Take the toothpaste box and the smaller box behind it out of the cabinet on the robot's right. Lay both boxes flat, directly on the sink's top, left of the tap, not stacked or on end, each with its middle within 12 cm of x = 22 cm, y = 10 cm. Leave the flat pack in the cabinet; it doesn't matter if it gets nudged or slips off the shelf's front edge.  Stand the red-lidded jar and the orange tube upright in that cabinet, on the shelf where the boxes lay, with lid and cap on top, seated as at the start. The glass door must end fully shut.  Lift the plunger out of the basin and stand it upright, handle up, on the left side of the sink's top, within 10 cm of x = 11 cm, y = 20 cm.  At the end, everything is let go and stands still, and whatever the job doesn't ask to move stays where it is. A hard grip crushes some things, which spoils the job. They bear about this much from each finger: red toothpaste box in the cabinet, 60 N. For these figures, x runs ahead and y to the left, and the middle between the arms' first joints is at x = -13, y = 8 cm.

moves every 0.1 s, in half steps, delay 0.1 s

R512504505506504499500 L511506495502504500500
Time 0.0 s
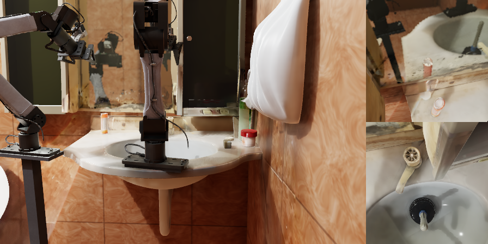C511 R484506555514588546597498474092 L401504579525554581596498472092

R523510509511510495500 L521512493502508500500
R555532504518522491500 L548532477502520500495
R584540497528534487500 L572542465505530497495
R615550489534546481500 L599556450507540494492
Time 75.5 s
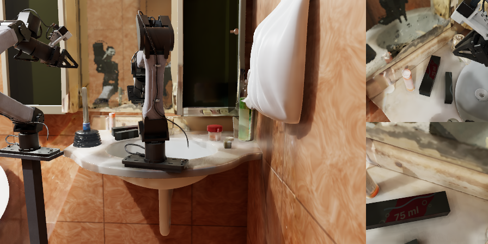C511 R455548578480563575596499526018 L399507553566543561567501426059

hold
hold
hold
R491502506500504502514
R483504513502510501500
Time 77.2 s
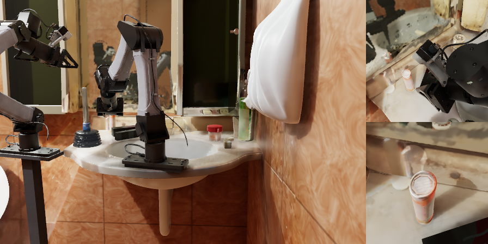C511 R425560582487558580599502514054 L399507553566543561567501426059

R490500509503504497500
R490500509503504497500
R492500508
R493500506
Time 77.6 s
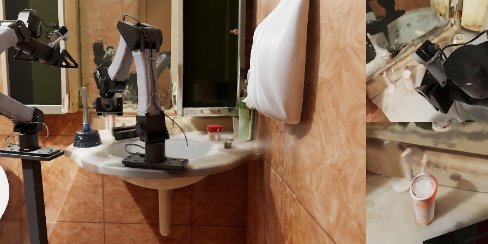C511 R425560582488558581599502514054 L399507553566543561567501426059

R497498505
hold
hold
hold
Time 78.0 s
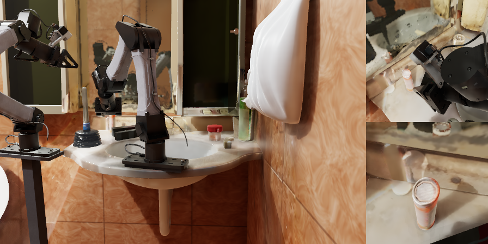C511 R424559583489557582599501512054 L399507553566543561567501426059

hold
hold
R496506509
R495510520
R493520537
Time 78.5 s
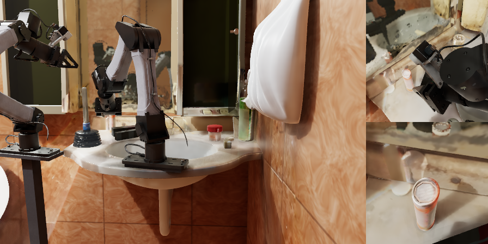C511 R424560583490557582599501512054 L399507553566543561567501426059

R494526549
R494530557
R497532561500498502500
R496528555
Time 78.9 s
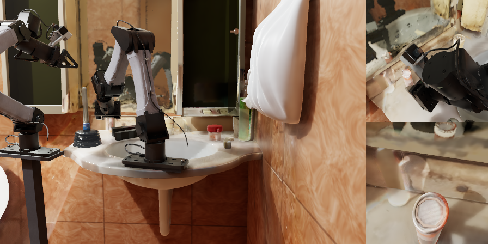C511 R422565590492557582600500510054 L399507553566543561567501426059

R494524547500496502500
R494516533
R495510522500494500500
R499506513498492500500
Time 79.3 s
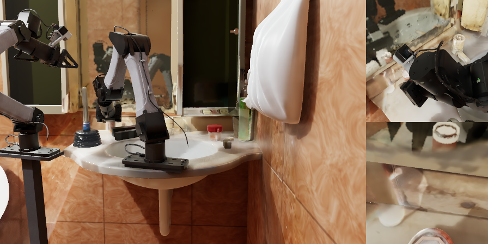C511 R422569597493557582600501508054 L399507553566543561567501426059

R501506510498494500500
R502508508498494500500
R501508506498494500500
R501508504498494499500
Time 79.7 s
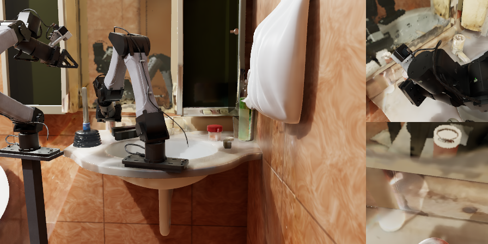C511 R421569598493556583600501508054 L399507553566543561567501426059

R501506504498494499500
R503506503498494499494
R503506503498494500494
R500504502498494500488
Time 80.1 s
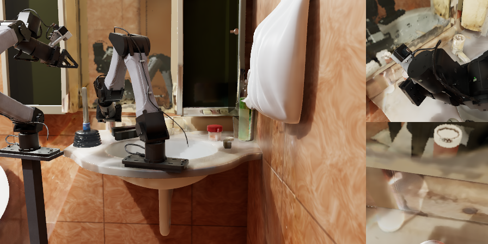C511 R422569599492556582600501509051 L399507553566543561567501426059

R498504499498496500488
R497504497498498500488
R499504496498500500488
R500504498498500499488
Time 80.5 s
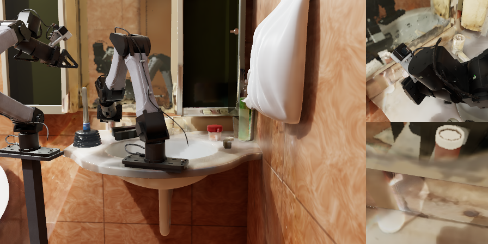C511 R422569599490557582599501511031 L399507553566543561567501426059

R501504498500500498488
R501504498500500498488
R501502498500500498488
R501502498500500500494
